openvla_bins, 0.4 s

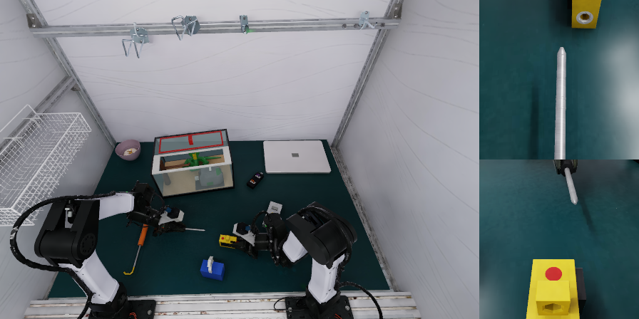R -24 299 840, -92 13 38, 16 -73 66, 26. L -219 258 866, 81 43 40, -11 78 -62, 16. Camera 856, -2 -67 -74

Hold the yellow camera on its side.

128 128 128 128 128 128 0 132 120 104 128 130 85 0
